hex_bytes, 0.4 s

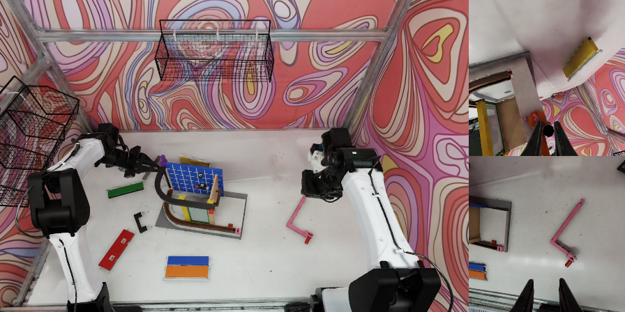R 212 651 403, -19 94 29, 98 20 0, 23. L -282 748 563, 73 66 18, 9 -35 93, 10. Camera 872, 0 77 64, 100 0 0

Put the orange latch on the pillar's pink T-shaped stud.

800800800800800800BA380F7E27D46607F698CFFF
